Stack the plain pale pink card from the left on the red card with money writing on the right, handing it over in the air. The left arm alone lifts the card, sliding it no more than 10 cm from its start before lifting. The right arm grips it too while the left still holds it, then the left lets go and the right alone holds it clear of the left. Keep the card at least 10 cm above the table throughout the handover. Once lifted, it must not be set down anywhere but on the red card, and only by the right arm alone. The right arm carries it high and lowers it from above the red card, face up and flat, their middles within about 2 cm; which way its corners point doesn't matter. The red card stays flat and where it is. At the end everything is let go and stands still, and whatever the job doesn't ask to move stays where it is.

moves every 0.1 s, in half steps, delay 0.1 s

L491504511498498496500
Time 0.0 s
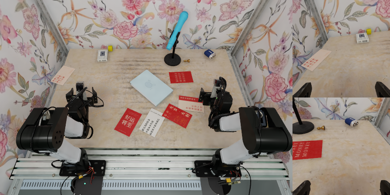C558 R588687381515532594599493487092 L420679376477511597596520521092

L480508520493498495500
L464514542489496489500
L449520555482494484500
L452528557480494482500
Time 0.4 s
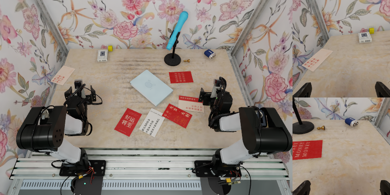C558 R588687381515532594599493487092 L416679380475514596596519523092

L454536557478496480500
L451544555474496479500
L448546558473494477500
L446542560473494475500
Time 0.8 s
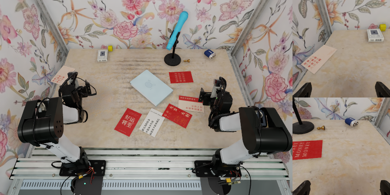C558 R588687381515532594599493487092 L407682390471524593596514526092

L448544560473494475500
L448546558471494475500
L447548556471494475500
L447548554471494475500
